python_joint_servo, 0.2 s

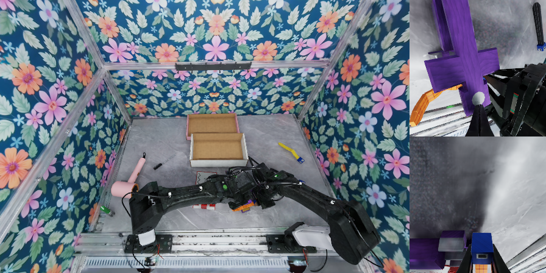R joints 29 74 41 -51 -12 103, 165 -178 43, -5 20 -98, -95 -30 -1, 21. L joints -69 102 77 -33 2 -86, 155 -114 115, 15 -50 -85, 25 -82 52, 0. Camera -107 50 910, 61 1 -79, 0 -100 -2
right.servo_j([0.503, 1.291, 0.712, -0.895, -0.209, 1.797])
right.gripper.move(0.021)
left.servo_j([-1.207, 1.775, 1.338, -0.569, 0.033, -1.505])
left.gripper.move(0.000)

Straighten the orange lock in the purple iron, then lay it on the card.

right.servo_j([0.509, 1.312, 0.708, -0.873, -0.221, 1.812])
right.gripper.move(0.000)
left.servo_j([-1.207, 1.775, 1.338, -0.567, 0.033, -1.505])
